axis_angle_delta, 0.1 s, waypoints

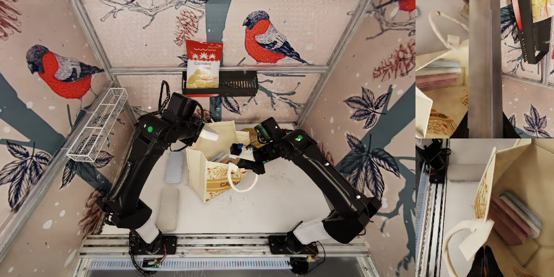R 219 -59 300, 4 64 -77, 100 -3 2, 4. L 316 96 419, 67 -33 -67, 52 -44 73, 27. Camera -124 58 887, 64 1 -77, 0 -100 -1

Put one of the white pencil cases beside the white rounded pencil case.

right position: 0.0 -0.1 0.0; rotation: 0.75 0.47 -0.46 0.5; gripper: 0.0
left position: 2.2 0.9 0.6; rotation: -0.26 -0.60 0.76 6.4; gripper: 2.1
